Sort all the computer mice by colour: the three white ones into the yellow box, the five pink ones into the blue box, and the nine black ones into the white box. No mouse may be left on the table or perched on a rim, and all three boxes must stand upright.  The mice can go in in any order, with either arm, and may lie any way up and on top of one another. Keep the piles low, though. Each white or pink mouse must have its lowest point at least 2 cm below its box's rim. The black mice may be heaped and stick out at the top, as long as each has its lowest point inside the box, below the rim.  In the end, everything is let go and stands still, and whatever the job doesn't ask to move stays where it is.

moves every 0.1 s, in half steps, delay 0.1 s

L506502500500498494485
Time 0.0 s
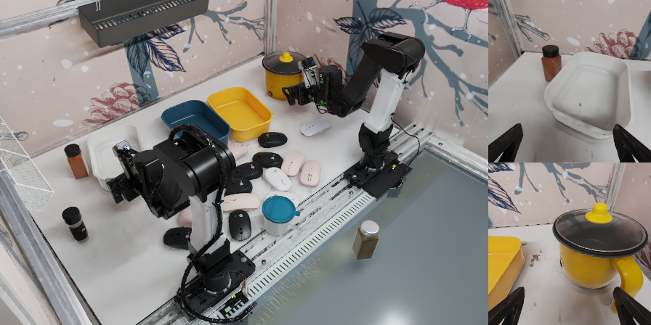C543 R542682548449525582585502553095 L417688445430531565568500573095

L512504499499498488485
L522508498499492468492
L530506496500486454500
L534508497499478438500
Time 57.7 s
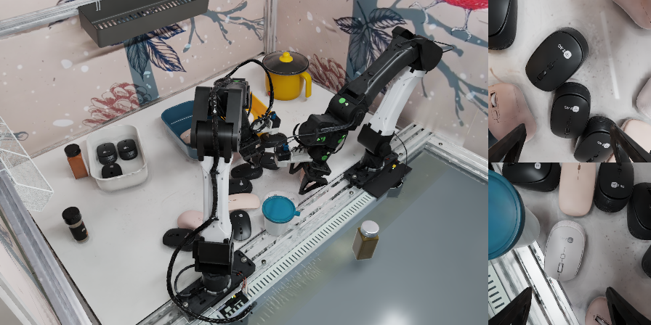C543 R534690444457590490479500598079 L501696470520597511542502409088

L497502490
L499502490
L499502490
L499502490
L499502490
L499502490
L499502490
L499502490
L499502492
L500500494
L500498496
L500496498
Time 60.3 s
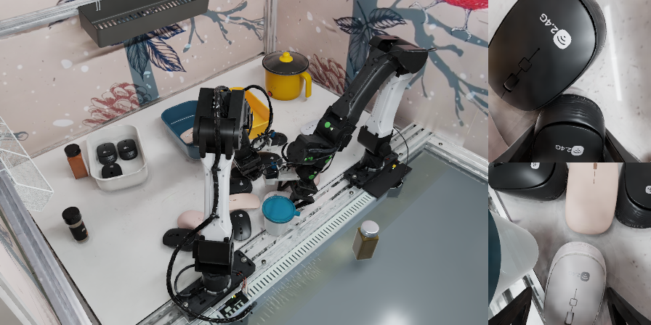C543 R525703438454588488479502598079 L501711469519597512544503410063

R511528511507500492465 L500514500498496500483
R509522509504500494481 L500514500
R509522509504500494483 L500514500
R509522509504500494483 L500514500
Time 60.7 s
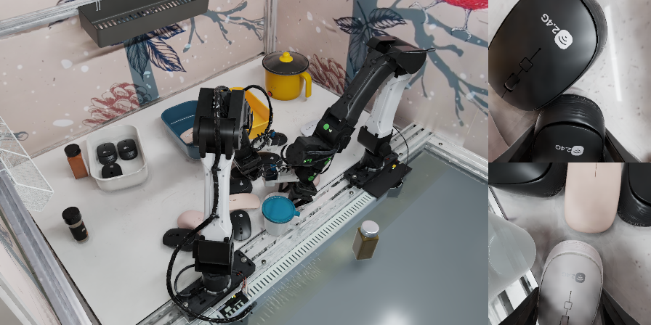C543 R525704439454588489479502598062 L501711469519597512545503411063

R509522509504500494483 L500514500
R509522509504500494490 L500480500
R509522509504500494490 L500448502502500498490
R511522509504500494490 L483404493498498500490
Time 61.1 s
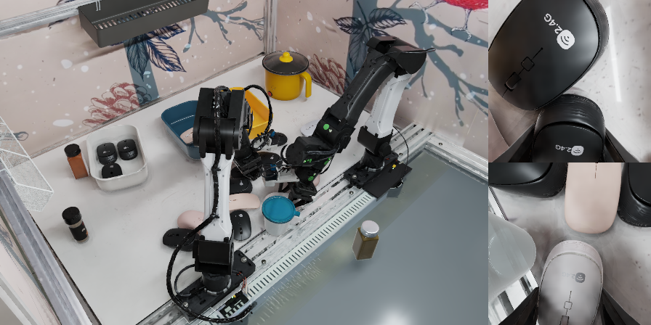C543 R525704439454588489479502598062 L501711469519597512545502411063

R511522509504500494490 L467360487494496500490
R509490515502500496490 L422348496498474498490
R505460518502500498490 L380358501500452496490
R504430554506496494490 L344404496497430492490
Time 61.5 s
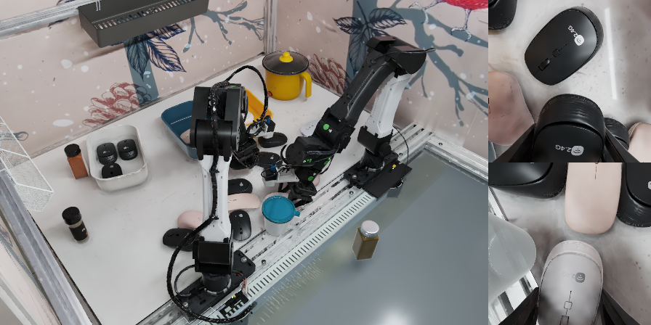C543 R525704439455588489479502598062 L495698471518598512551501414063

R496400582511492491490 L338442495491416489490
R477388609513486493490 L348454498493408485490
R474396622515478491490 L359454503495404484490
R475426632517468487490 L365456507498400480490
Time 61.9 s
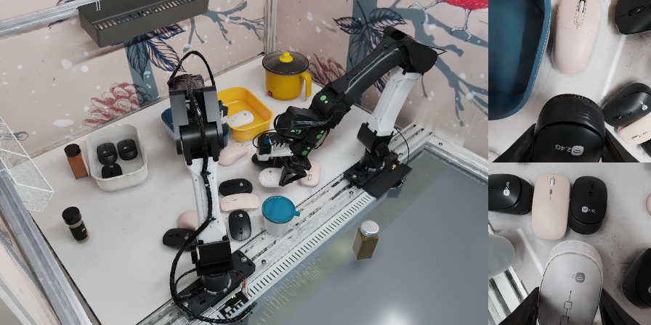C543 R519687457455589494482498598062 L464690470513598516587497451063

R475442634519462485490 L367460508496398476490
R465454634519456489490 L363460507498398474490
R457462633519452491490 L361458507498398474490
R453472635517450493490 L355458505500402472490
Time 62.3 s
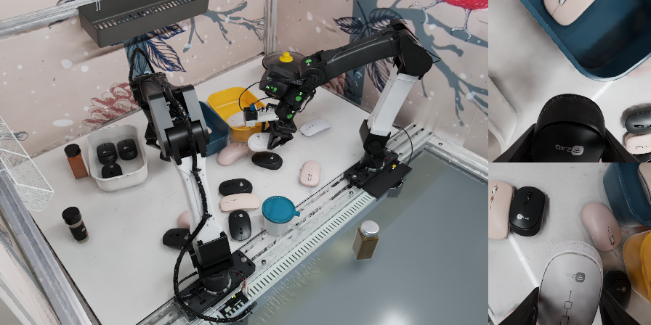C543 R512679483461592499473490596062 L441688472512597521599487502063

R449474636517450493490 L353460504500404472490
R449482636516450495490 L369474502502422474490
R449488636517452493490 L392486499502438478490
R453496637515454493490 L440498497501464482490
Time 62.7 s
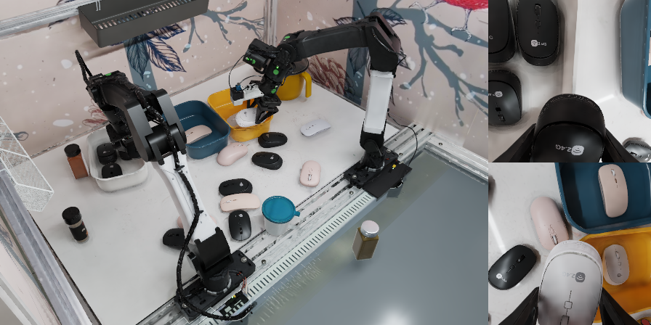C543 R502677509464593502458482589061 L416688473510596526587479545063

R451500637515456493490 L476502498501482488490
R453506637511460493490 L500492498503492492490
R455510635509462493490 L504480502506498494490
R463512611505468492490 L504476500506498496490
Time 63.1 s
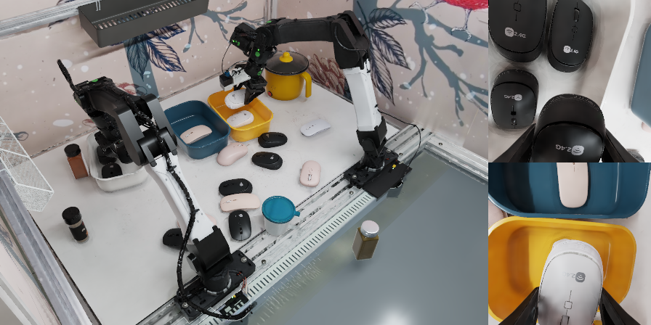C543 R492679536466594505445476580061 L413691473512596525582476552063

R475516588503472492490 L502476500506500496490
R488512545497478492490 L502478500
R496506520494484494490 L502476500
R504502494492488495490 L502476500
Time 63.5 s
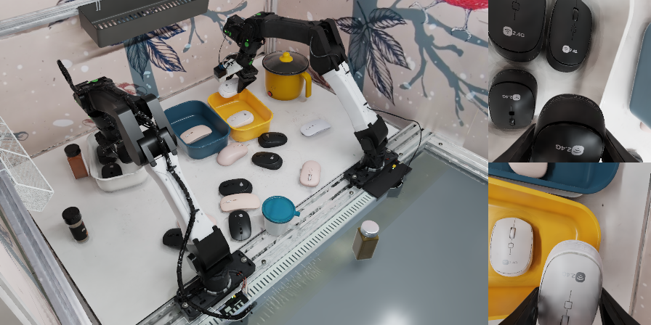C543 R488682552468594507438474574061 L413691473513596525582476552063

R505498482492492497490 L500476500
R503498482492494497490 L500476500
R501498484492496499490 L500476500
R499496486494496500490 L500476500
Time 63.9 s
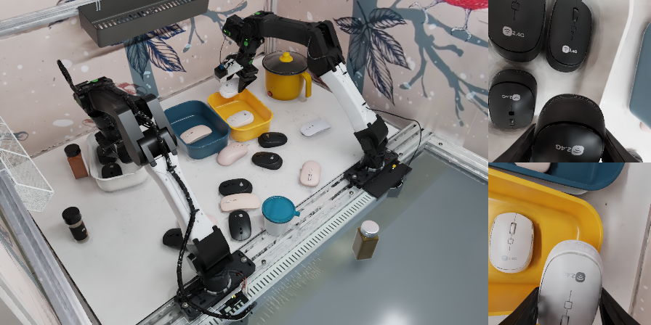C543 R488682552469595505436475573061 L413691473513596525582475552063

R499498486494496502490 L500476500
R499498486494496502490 L500476500
R499498488494496502490 L500476500
R499498486494496502490 L500478500
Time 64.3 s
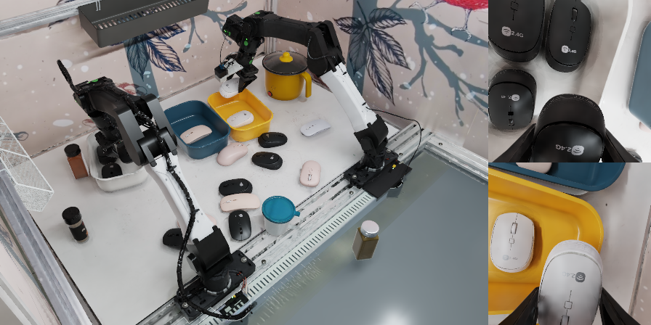C543 R488682551469595505436475573061 L413691473514596526581475552063

R499500486494496502490 L498478500
R499500486494498500490 L496480500
R499500486494498500490 L496482502
R499500486494498500490 L496482502
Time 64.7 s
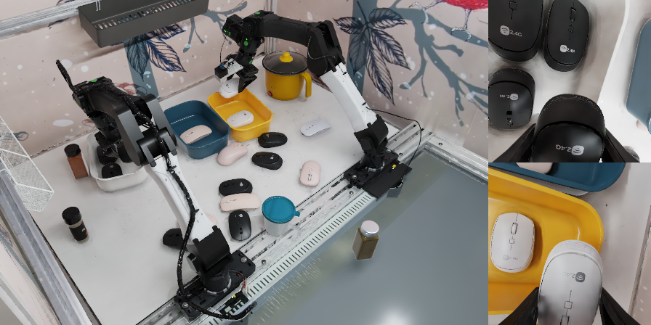C543 R488682551469595505436475573061 L413691473515595526581473552063

R499498488494498500490 L496482502
R501498488494498500490 L496482502
R499498490494498502490 L496482502
R499500492 L496484502
R499500492 L496484500
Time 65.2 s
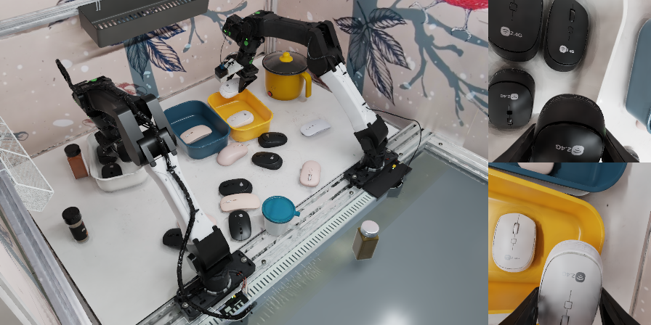C543 R488682551469595504436476573061 L413690473514595526581473552063

R499500490 L496484500
R497500490 L496486500
R499500490 L496486500
R499500492 L496486500
R499500492 L498486500
R499500492 L498486500
R499500492 L498486500
R499500492 L498486500
R499500490 L498486500
R487522491498496502490 L500504500507500492490
R477544490500494504490 L502524500509500485490
R479574490500494504490 L502548500509500485490
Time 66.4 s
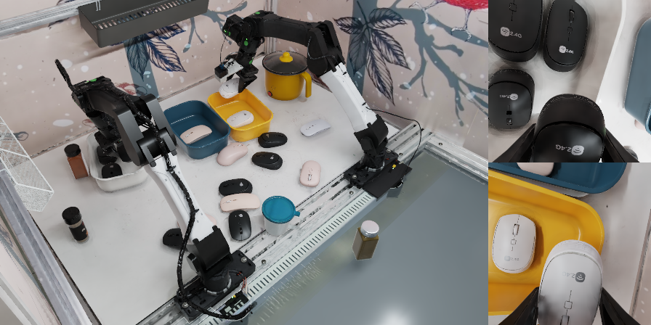C543 R488684551469595504436475573061 L413690473517594529580470552063

R481590490498494504490 L504572500505502488490
R481576490500494506490 L506576504505504492490
R476554496501494508490 L501566508504506496490
R481536492502496506490 L499550508504504498490
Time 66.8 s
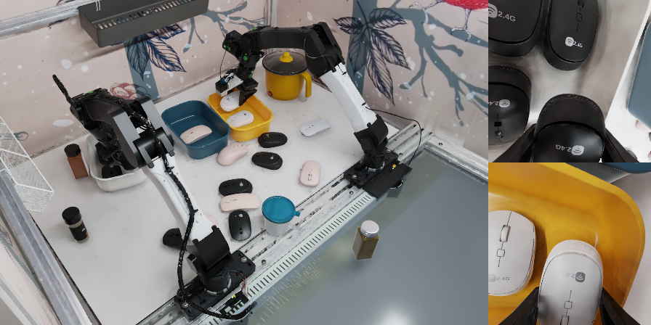C543 R488697550470595503435477572061 L414699472522593530577465553063

R487528489498496504490 L498538506
R491520485496496502514 L500528504502504500514
R493514485496496500508 L500524502500504500508
R493510485496496500506 L502522500500502500506
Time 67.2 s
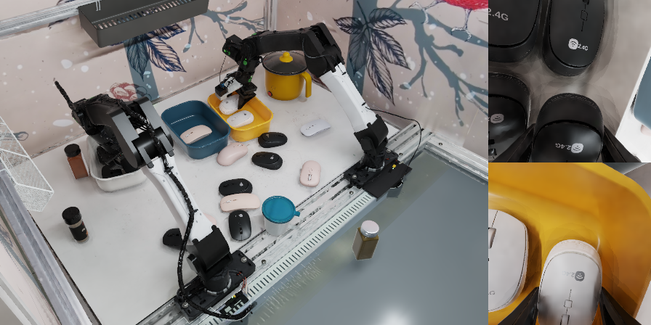C543 R487699551468595504435475572071 L413701473521593531578465552073

R495512484 L502522498
R495512484 L504522498
R495512484 L504518498
R495512484496496500500 L504518496
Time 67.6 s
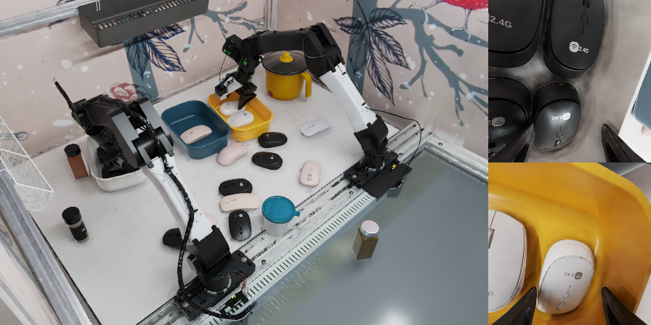C543 R487699551468595504435475572070 L413701473521592532578465551071

R499484484 L504492496
R503456484498496502500 L506466498500502500500
R545418469494500498500 L534418497498500500500
R580382456490504495500 L565376495496500500500
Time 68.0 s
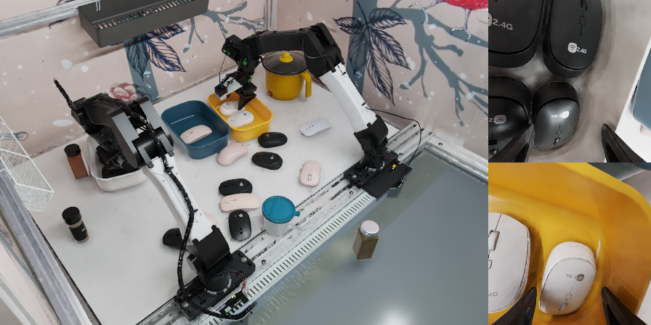C543 R488698550470595502434477572070 L413699473521592532578465551071

R621366443488508497513 L614378503495490508516
R645366437488510497513 L653396516495482518516
R667406437486514495507 L681444516490472523508
R672442435485516493500 L677484518486460529500
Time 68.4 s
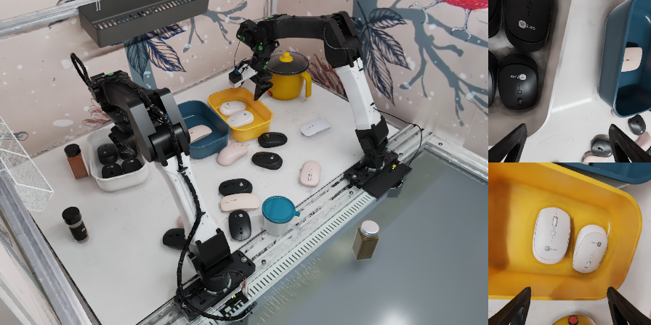C543 R503681542471596500437480575082 L432682474518593531578467554086

R674478430483516491500 L657506520487448535500
R670494427483516491500 L643508521489438539500
R666516431483514491500 L639508523493432544500
R660534432485512491500 L635510521496430546500
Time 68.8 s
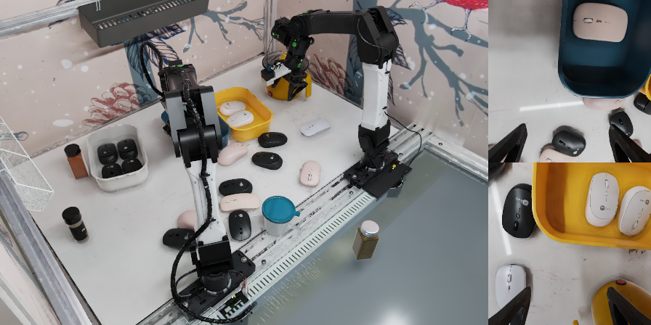C543 R534678533476597495445491583082 L470682478500598522572485568086

R637550439487508493500 L635508515500430548500
R615556447490504495500 L633508515500430548500
R573546466494500500500 L631514512502434548500
R548536478496498502500 L630518504502438546500
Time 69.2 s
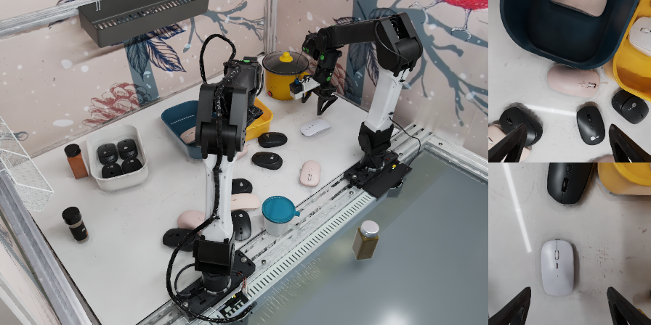C543 R555688524482598488451501587082 L501683484479596520556495583086

R521516490 L597544490501448542500
R509504491 L568564483501456538500
R503494492 L518568475497468532500
R503494490 L487556485500478526500
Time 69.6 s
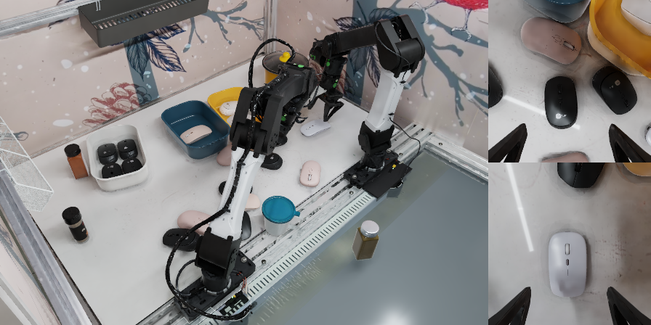C543 R558691524481598488450501587082 L520691485466593515542500591086

R503494488 L475528490502488520500
R505494488 L476512494503494518500
R505494486 L482506497503496516500
R505494486 L484504499503498516500
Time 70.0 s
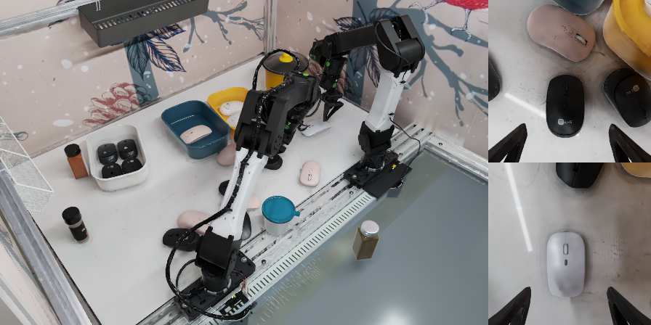C543 R557691525481598489450500586082 L520696484462592512535502594086

R505494486 L484504499501500516500
R505494486 L484504497501500516500
R505494486 L484504497501502514500
R505494486 L484504497501502514500
R505494488 L484504497501502514500
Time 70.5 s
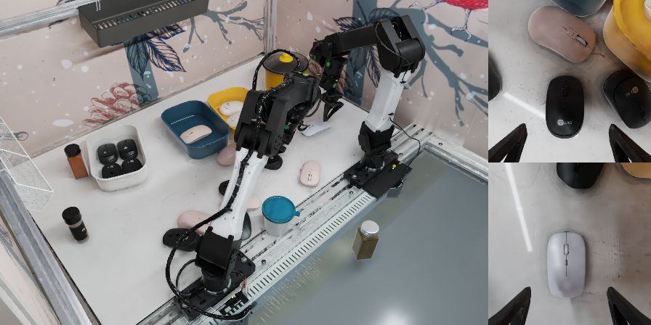C543 R557691524481597489450500586082 L520696484461591512534502594086

R505494490 L484504497499502516500
R505498492 L484504497499502516500
R503500492 L486504495499502514500
R502500494 L488504495499500512500
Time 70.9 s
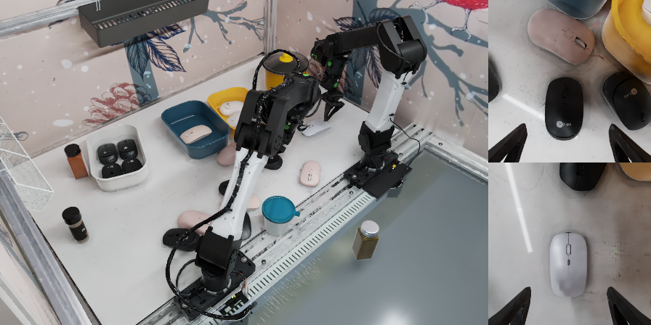C543 R558690524480597488450500586082 L519696484460591513534501594086

R502500496 L489504493497500512500
L489504493497500512500
L489504493497502512500
L489504493497502512500
L489504493497502512500
L489506493497502512500
L489504493497502512500
L491506493497500510500
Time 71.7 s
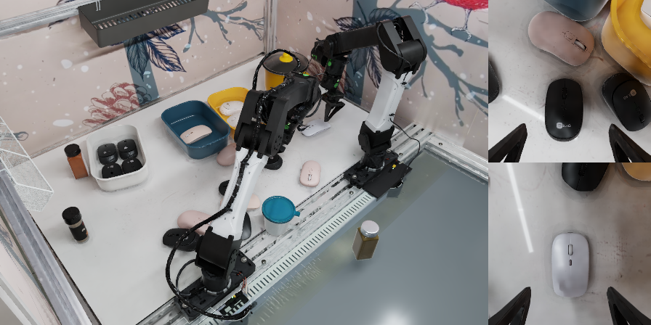C543 R558690523480597487450501586082 L519695484459590514534501594086

L491506493497500510500
L491506493497500510500
L491508493495500510500
L493508491495500508500
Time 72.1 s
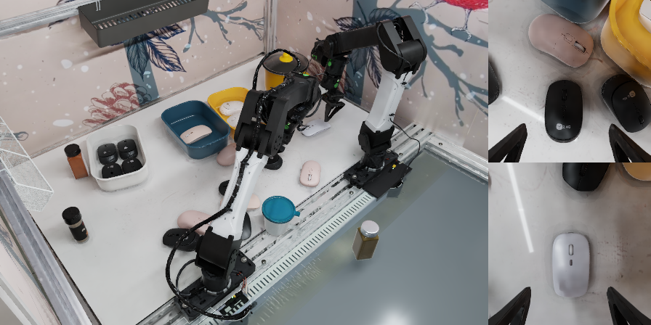C543 R558690523480597487450501586082 L518695484459590514534501594086

L493508491495500508500
L494506494497500508500
L494508494497500508500
L492508493497500508500
L492508493497500508500
L492508493497500508500
L492508493497500508500
L492508493497500508500
L492508493497500508500
L492506495496500506500
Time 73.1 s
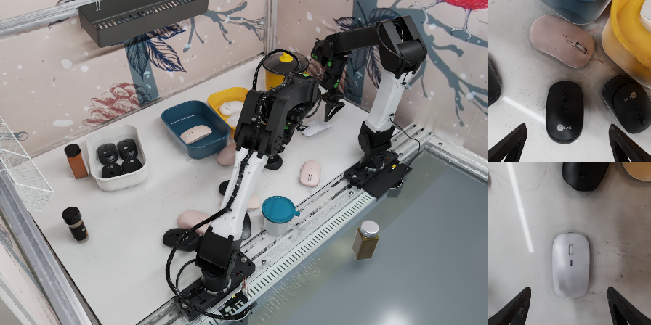C543 R558690523480597487450501586082 L518695484458590514534502594086

L494506496496500506500
L498506496
hold
hold
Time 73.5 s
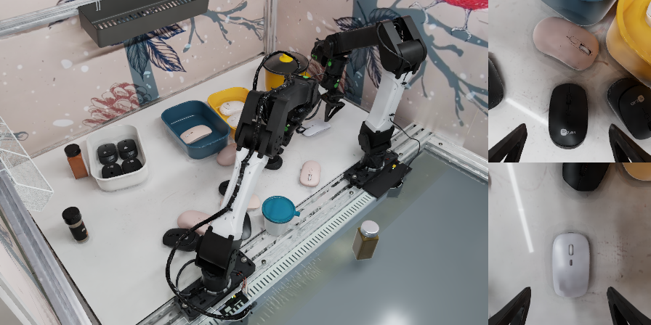C543 R558690523480597487450501586082 L517697483456589512533504594086

L502496500
L502496502
L502496502
L504496502
R493524509504500500500 L506518506504504498500
R489550517506498502500 L509540513506506496500
R489574517506498502500 L507564511506506496500
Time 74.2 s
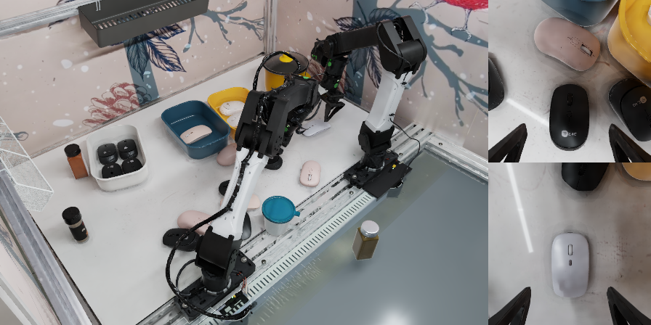C543 R558692523480597489450500586082 L516700483455588511533506594086

R491588515 L511570515508506495500
R491578515 L513560519508506495500
R491564515 L513550519508504495500
R493542509504498500500 L511536515504504496500
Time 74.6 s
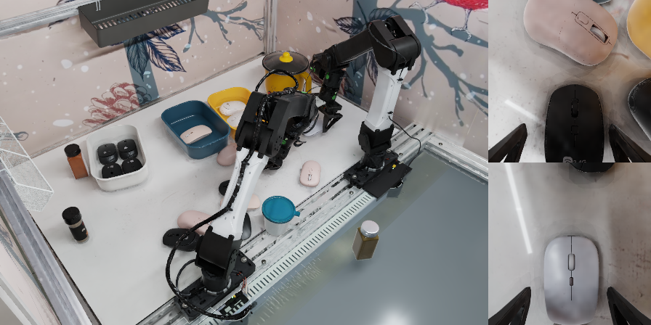C543 R558704524480597488450500586082 L516709483455589512534504594086

R500530498500498498500 L506528504500504500500
R500520496498500498461 L504518502500504500460
R502518496498500498461 L502512502500504500460
R500516498498500498479 L502512498498504500480
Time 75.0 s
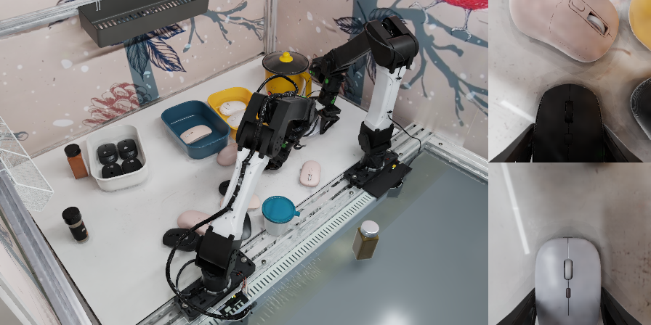C543 R558706524480597489450499586055 L517711483455588514534503594060

R500516498498500498488 L504512498498504498487
R500516498498500498488 L504512498498504498487
R502516498498500498488 L504512498498504498487
R500484498 L500480500
R498452500502500500490 L496448502500504496490
R483408491498500496490 L458412497500498496490
R469370486494500494490 L427376490500494496490
